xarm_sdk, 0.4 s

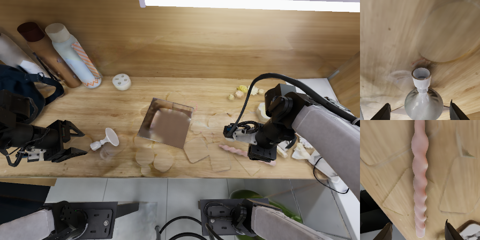R 199 -309 72, -3 -8 -100, 94 -35 0, 54. L 226 264 72, 17 -36 -92, 92 39 2, 62. Camera 63 -48 547, 47 -3 -88, -2 -100 2
right.set_servo_cartesian([198.7, -309.4, 71.9, 180.0, 5.0, 69.6])
right.set_gripper_position(496)
left.set_servo_cartesian([225.9, 263.6, 72.0, 178.6, 23.4, 112.1])
left.set_gripper_position(578)

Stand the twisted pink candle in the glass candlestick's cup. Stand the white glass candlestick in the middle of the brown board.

right.set_servo_cartesian([198.9, -309.3, 71.8, 180.0, 5.0, 69.4])
right.set_gripper_position(493)
left.set_servo_cartesian([225.6, 262.7, 69.0, 180.2, 24.9, 115.0])
left.set_gripper_position(574)
